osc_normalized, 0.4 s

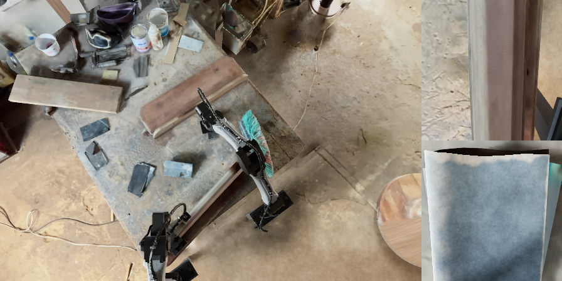R 505 -268 38, 20 -9 -98, -37 -93 1, 50. L 164 147 223, 3 -19 -98, -98 -21 1, 93. Camera 98 10 1415, 24 -17 -96, -57 -82 0

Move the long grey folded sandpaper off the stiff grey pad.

[-0.005, -0.002, -0.066, -0.001, -0.010, 0.001, 0.39, 0.000, 0.000, 0.000, 0.000, 0.000, 0.000, -1.00]
